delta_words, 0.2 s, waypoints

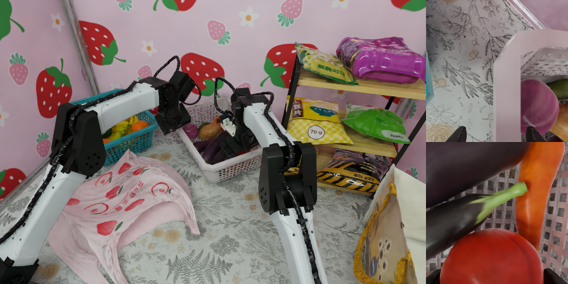R 91 572 650, -2 93 36, 84 -18 51, 84. L -134 527 730, -5 84 54, 86 -24 45, 51. Camera 615, 0 63 78, 100 0 0

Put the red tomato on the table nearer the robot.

R left 1 down 5 away 12 tipaway 2 close 1 L right 2 up 7 away 3 cw 1 tipright 1 close 1
